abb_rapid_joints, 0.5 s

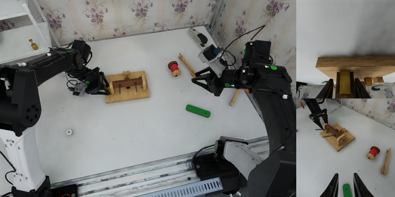R joints -21 55 46 -49 -51 -50, 247 -258 207, 60 60 -53, 70 -71 0, 26. L joints -22 123 92 -48 28 -111, 381 64 47, -2 -50 -87, 100 -6 1, 36. Camera -115 -8 712, 52 -12 -84, -21 -98 0
T_ROB_R: MoveAbsJ [-21.2,54.8,46.4,-49.0,-51.1,-50.0], vmax, fine, tool0;
T_ROB_R: g_MoveTo 25.6;
T_ROB_L: MoveAbsJ [-21.9,123.0,91.6,-48.2,28.3,-111.4], vmax, fine, tool0;
T_ROB_L: g_MoveTo 35.6;

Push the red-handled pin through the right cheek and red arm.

T_ROB_R: g_MoveTo 24.7;
T_ROB_L: MoveAbsJ [-16.6,118.1,92.6,-56.9,21.8,-99.3], vmax, fine, tool0;
T_ROB_L: g_MoveTo 36.0;
